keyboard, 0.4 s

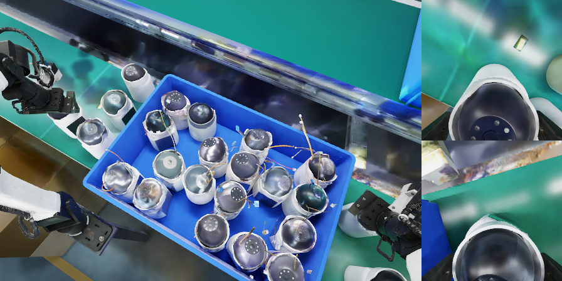R 418 622 79, 29 91 30, 72 0 -70, 94. L -467 622 399, 0 97 23, 100 0 2, 94. Camera 735, 0 90 43, 100 0 0

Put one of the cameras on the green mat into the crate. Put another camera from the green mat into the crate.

R> x28 L> x28
